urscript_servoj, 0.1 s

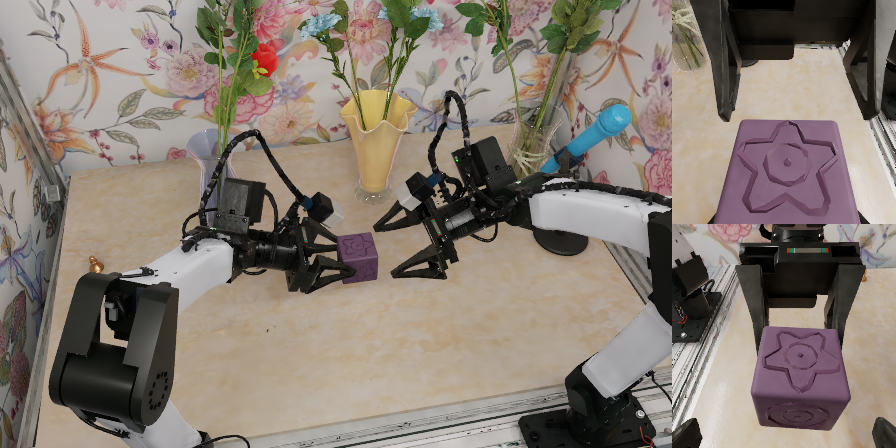R joints 21 82 53 -19 -63 -43, 252 -40 205, -4 94 -34, 100 4 -2, 94. L joints -23 85 51 -10 59 37, 259 33 187, 0 -94 -35, -100 -1 2, 56. Camera -303 147 864, 68 -12 -72, -18 -98 0
servoj([0.3605, 1.4368, 0.9250, -0.3250, -1.1038, -0.7514]) # right
rq_move(0) # right
servoj([-0.4075, 1.4763, 0.8908, -0.1819, 1.0360, 0.6521]) # left
rq_move(103) # left

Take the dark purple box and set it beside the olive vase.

servoj([0.4188, 1.4526, 0.8812, -0.1483, -1.0168, -0.6102]) # right
servoj([-0.4075, 1.4763, 0.8908, -0.1819, 1.0360, 0.6500]) # left
rq_move(212) # left
